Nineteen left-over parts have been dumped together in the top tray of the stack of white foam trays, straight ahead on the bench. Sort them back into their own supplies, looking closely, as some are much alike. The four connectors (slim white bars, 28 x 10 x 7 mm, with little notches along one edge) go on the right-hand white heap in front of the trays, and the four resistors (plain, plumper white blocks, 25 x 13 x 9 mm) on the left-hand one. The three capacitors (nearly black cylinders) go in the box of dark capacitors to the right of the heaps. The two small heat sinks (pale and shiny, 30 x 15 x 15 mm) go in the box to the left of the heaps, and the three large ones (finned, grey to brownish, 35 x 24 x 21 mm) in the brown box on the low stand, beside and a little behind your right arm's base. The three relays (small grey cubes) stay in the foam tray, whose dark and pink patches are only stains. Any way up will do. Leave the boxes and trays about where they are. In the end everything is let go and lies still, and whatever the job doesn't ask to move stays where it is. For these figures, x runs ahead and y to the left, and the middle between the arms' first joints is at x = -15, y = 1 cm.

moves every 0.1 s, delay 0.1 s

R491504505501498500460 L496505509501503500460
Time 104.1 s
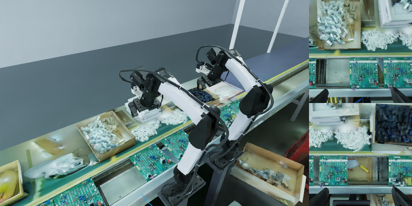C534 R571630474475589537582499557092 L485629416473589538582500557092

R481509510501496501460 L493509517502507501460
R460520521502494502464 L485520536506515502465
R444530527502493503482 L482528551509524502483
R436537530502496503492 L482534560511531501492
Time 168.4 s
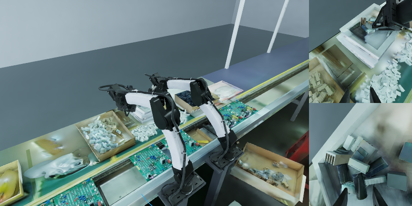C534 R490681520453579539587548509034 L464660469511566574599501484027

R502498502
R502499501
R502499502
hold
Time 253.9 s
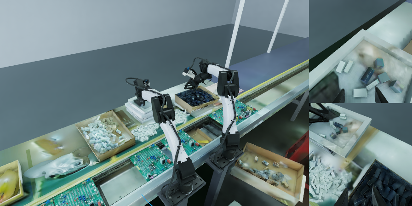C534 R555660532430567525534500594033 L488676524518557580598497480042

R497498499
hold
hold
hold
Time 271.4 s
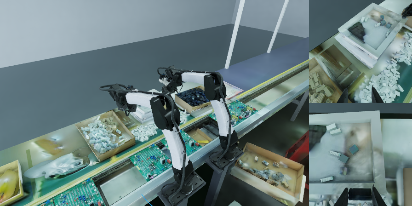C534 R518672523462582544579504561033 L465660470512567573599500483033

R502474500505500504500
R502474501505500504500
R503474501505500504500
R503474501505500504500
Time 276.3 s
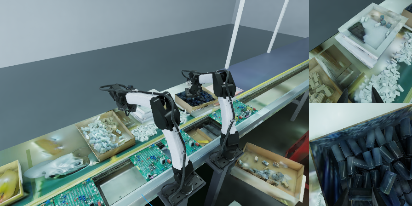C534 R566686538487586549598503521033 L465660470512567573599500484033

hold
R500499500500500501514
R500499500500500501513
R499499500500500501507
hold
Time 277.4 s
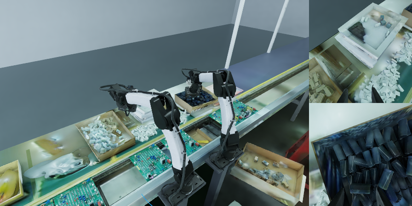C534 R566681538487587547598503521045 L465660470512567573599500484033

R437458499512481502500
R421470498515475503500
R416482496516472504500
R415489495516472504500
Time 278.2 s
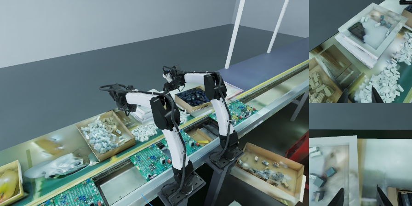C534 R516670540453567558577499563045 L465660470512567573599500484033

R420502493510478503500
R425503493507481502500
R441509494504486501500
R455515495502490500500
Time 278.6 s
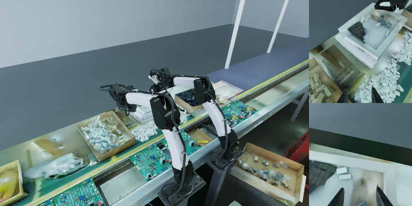C534 R491670539440560553564496577045 L465660470512567573599500484033

R473519495500493499500
R484519496500495498500
R492513495500496498500
R494507495501497499500
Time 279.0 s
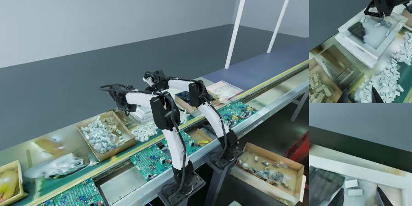C534 R486675540439560551562496579045 L465660470512567573599500484033

R494504495501497499500
R494504495500497499500
R494504495501497499500
R494504495501497499500
R495505495500497499500
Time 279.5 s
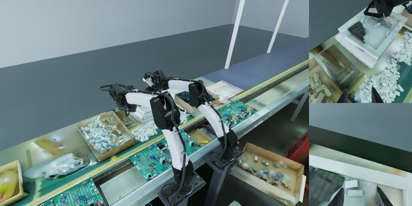C534 R485675539438560551561495579045 L465660470512567573599500484033

R496505496
R498505498
R500503499
hold
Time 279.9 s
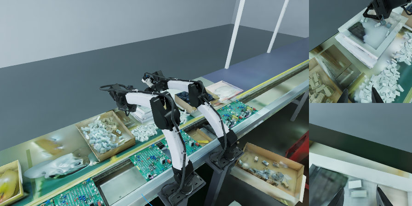C534 R484676538438561550559495580045 L465660470512567573599500484033

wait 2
R501508499499500499500
R501516499498500498500
R501522498497500498500
R502528499496500497500
R502527498496500497500
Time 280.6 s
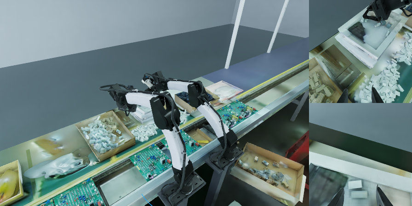C534 R484679538438561549559495581045 L465660470512567573599500484033

R502525498496500497500
R502515498498500498500
R502506498
R502504499
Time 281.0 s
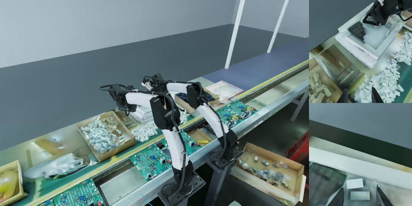C534 R484683538439563548559496581045 L465660470512567573599500484033

R502504499
R502504499
R502504499
R502503499
R502504499
R502503499
R502503499
R502503499
R502503499
R502503499
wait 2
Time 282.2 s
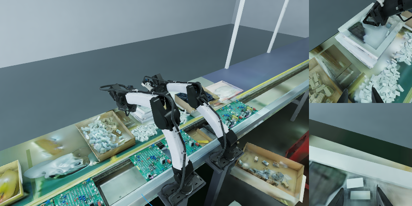C534 R484684538439564547559496581045 L465660470512567573599500484033

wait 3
R501501499500501500495
R501501499500501500495
R501500500499501499490
R502500500500501499490
R502498502501501500490
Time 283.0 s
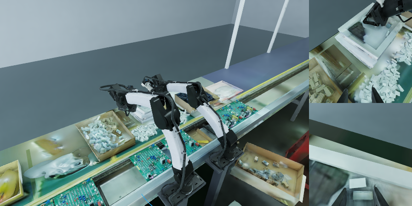C534 R483684537438563546557497582033 L465660470512567573599500484033

R503498503500502499490
R503482504502502501492
R503464504505502503495
R502446504508502506495
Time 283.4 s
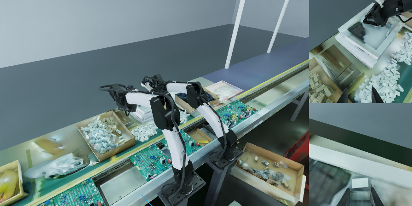C534 R484684536439564546558497582027 L465660470512567573599500484033

R501431504510501508495
R504428501509501508505
R507431498508500507500
R517444491504500503500
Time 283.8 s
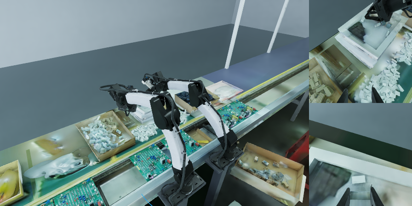C534 R485674535438562548558495581027 L465660470512567573599500484033

R525457485501500499500
R533466480498500496500
R538467479498500495500
R540466480498500495500
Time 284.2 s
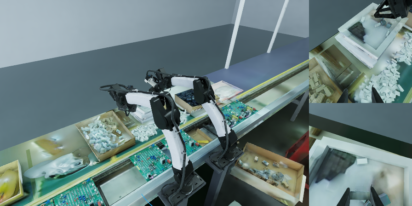C534 R495672526445572542558498581027 L465660470512567573599500484033

R540466480498499496500
R533470484500499497500
R528474488501499499500
R518478493503500501500
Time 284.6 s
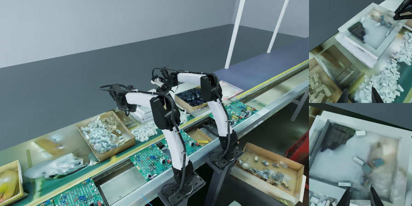C534 R508670518452580536558498581027 L465660470512567573599500484033

R512481496504500502500
R505480501505500503500
R501476505506499504500
R499473507506499505500
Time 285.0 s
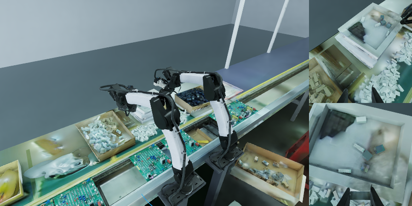C534 R512672515455582534558498581027 L465660470512567573599500484033

R499473507506500505500
R499473507506500506500
R498473507506500506500
R498476506505500505500
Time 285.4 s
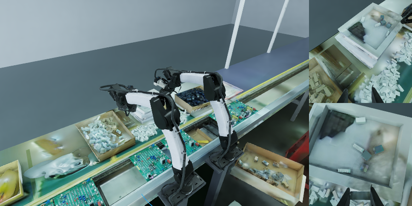C534 R512669517454581536558497581027 L465660470512567573599500484033

R498484503503499503500
R497491502502499502500
R496494502
R497494502
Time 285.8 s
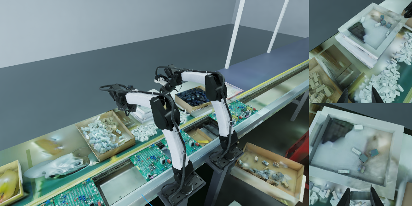C534 R512667517452579538558496581027 L465660470512567573599500484033

R497495502
R498496502
R498497501
hold
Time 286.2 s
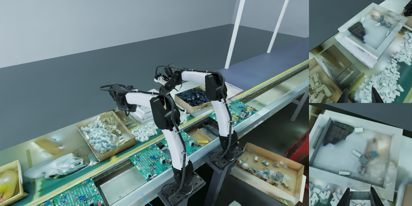C534 R511665517451578538558496581027 L465660470512567573599500484033

hold
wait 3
R504497497
R509493493
R520492486500502501500
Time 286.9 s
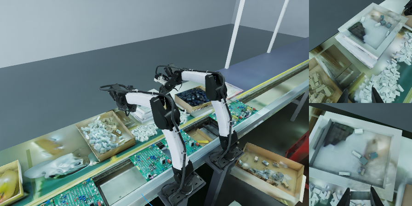C534 R511664517451578539558496581027 L465660470512567573599500484033

R530494478
R536503474499503500500
R536510473499504500500
R536521472498504500500
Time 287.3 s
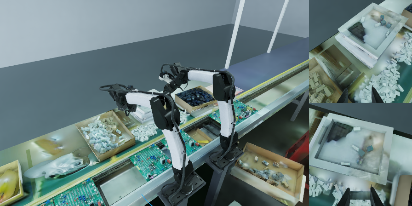C534 R521659511449575543560495580027 L465660470512567573599500484033

R537527471498505501500
R538544471499506501500
R538560470498506502500
R530575475496506501500
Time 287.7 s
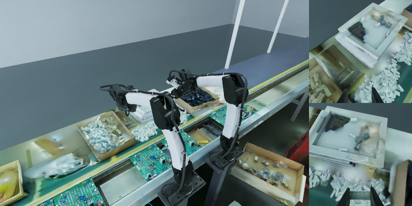C534 R532666504448569551564493576027 L465660470512567573599500484033

R522582480495505500500
R513575485494504500500
R511573487492503498500
R510566487490503496500
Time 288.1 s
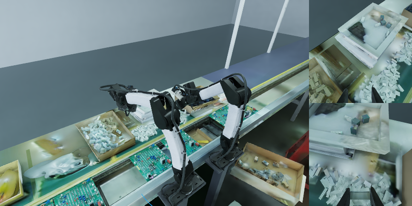C534 R535683502446564555567492574027 L465660470512567573599500484033

R510557487490502496500
R508543489492502497500
R508535489492502497500
R509531488492502497500
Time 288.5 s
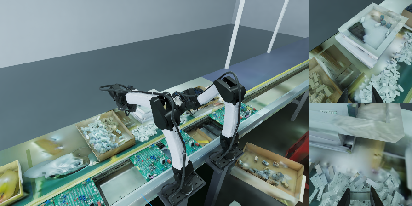C534 R535691502447566554567493574027 L465660470512567573599500484033

R509528488493502497500
R509527488493502497500
R509528488492502497500
R508527488492502497500
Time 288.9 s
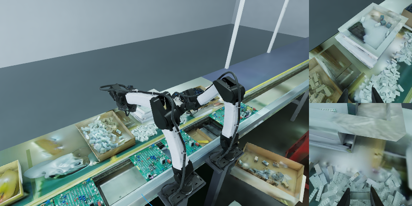C534 R535691502447565554567493574027 L465660470512567573599500484033

R508527488492502497500
R507522490494501498500
R505512495497501499500
R502504498
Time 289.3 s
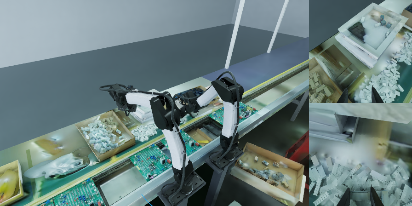C534 R537698499449570550568496574027 L465660470512567573599500484033

hold
hold
R500500500500500500514
R500500500500500500509
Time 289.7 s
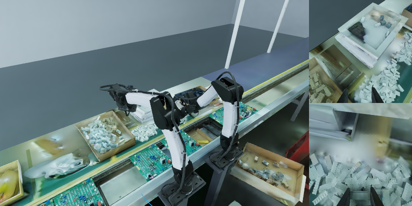C534 R537698499449570550568496573032 L465660470512567573599500484033

hold
hold
hold
hold
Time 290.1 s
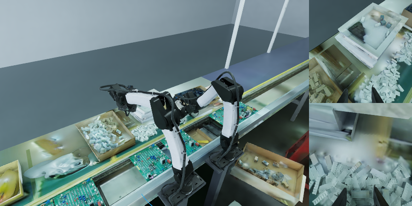C534 R537698499449570550568496573037 L465660470512567573599500484033

hold
R500488500
R500477500
R498456501502497499500
R494431508507494501500
R482416518512487501495
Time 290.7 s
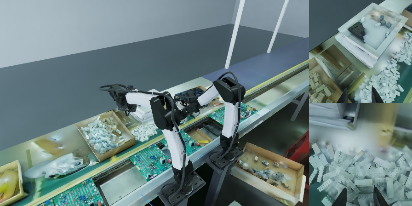C534 R539694495453576544567499574037 L465660470512567573599500484033

R474416521514481499495
R459434527514475497500
R448450532513471496500
R442472534511470495500
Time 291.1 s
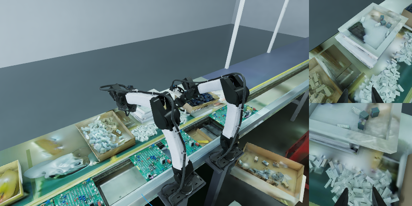C534 R530673505447573542553490584033 L465660470512567573599500484033

R440488527510470493500
R440490524510471494500
R442487524510473496500
R445486524510476497500
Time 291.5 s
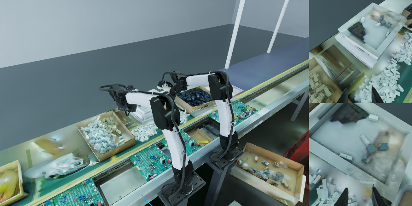C534 R514674516444577531528483594033 L465660470512567573599500484033

R448487522509479498500
R453491518507484499500
R457493515506488501500
R465497510504492501500
